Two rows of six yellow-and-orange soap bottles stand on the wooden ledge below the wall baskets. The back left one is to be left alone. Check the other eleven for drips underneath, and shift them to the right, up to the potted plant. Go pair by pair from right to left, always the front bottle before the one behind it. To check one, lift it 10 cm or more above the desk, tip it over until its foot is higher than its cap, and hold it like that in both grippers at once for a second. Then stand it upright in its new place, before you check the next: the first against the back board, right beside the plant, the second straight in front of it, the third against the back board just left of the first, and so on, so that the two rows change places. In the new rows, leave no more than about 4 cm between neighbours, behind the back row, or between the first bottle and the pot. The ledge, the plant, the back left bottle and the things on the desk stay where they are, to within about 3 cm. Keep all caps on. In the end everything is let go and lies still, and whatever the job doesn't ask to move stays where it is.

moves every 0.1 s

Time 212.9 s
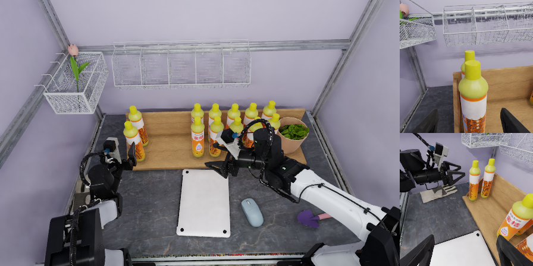C551 R505655360411529534536502593076 L427672383506500600600503494072

L502543493483500496500
L502533495487500497500
L501523497490500498500
L501517498493500498500
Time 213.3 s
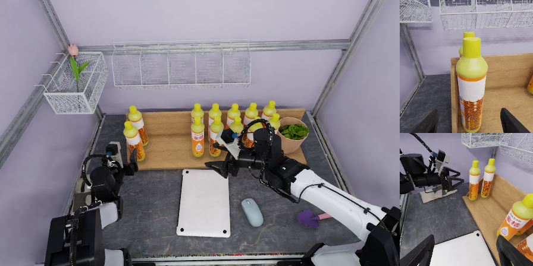C551 R505655360411529534536502593076 L428679382506509599600501494072

L501512499495500499500
L500507499497500499500
L500503500
hold
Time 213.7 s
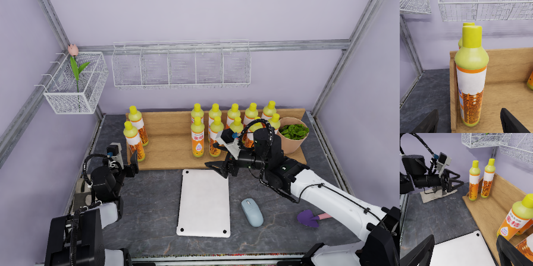C551 R505655360411529534536502593076 L428682382506513599600499494072

hold
L499498500
L499497500
L500498500
L500498500
L500498500
L500498500
L500498500
L500498501
L500498500
L500498500
L500498500
L501498504
L502499508
L504499524500501500500
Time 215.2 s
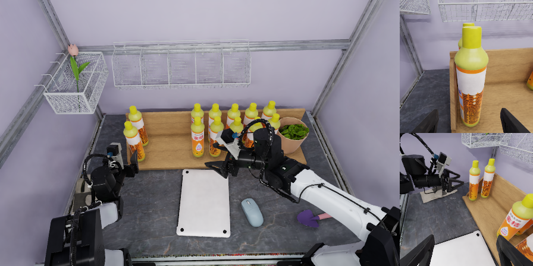C551 R505655360411529534536502593076 L428682382506513599600500494073

L507500540500503500500
L507499552500504500500
L506498554501504501500
L504497540
